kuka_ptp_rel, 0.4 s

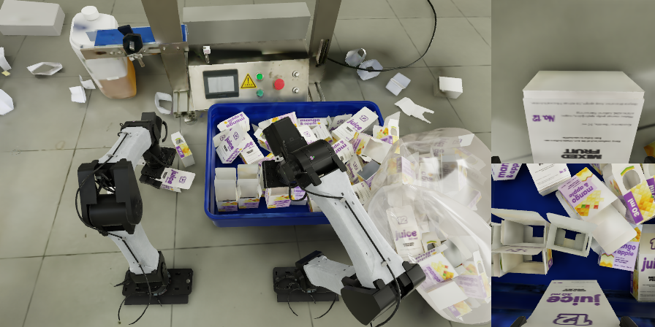R joints 27 71 82 -80 8 20, 232 -129 248, 37 3 -93, 9 -100 0, 63. L joints 3 106 77 -61 0 -71, 334 239 59, -2 0 -100, 96 -28 -1, 93. Camera -87 -17 875, 49 -3 -87, -2 -100 2

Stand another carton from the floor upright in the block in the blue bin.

R: PTP_REL {A1 5.21, A2 -3.40, A3 -9.15, A4 3.31, A5 2.83, A6 7.22}
R: GRIP(61.2)
L: PTP_REL {A1 0.03, A2 0.76, A3 -1.45, A4 1.52, A5 -0.09, A6 -0.13}
L: GRIP(94.3)
